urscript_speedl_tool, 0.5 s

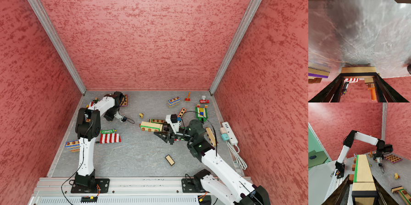R 22 608 323, -98 3 21, 22 17 96, 42. L -320 869 570, -40 91 11, -33 -3 -95, 63. Camera 893, 1 77 63, 100 -1 0

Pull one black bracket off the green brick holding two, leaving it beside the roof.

speedl(in_tool([0.000, 0.000, 0.000, 0.00, 0.00, 0.00]), a=5) # right
rq_move(175) # right
speedl(in_tool([0.001, 0.000, -0.001, 0.00, 0.00, 0.00]), a=5) # left
rq_move(119) # left
